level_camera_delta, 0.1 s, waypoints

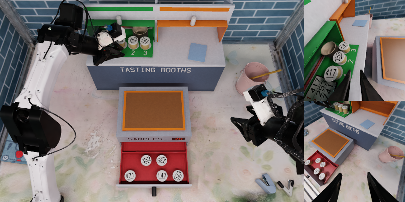R 249 605 262, -43 64 63, 83 0 57, 58. L -111 629 506, 78 58 24, 19 16 -97, 21. Camera 867, -1 89 45, 100 1 0

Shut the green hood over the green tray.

R500500500499498499501 L500494500503500500499
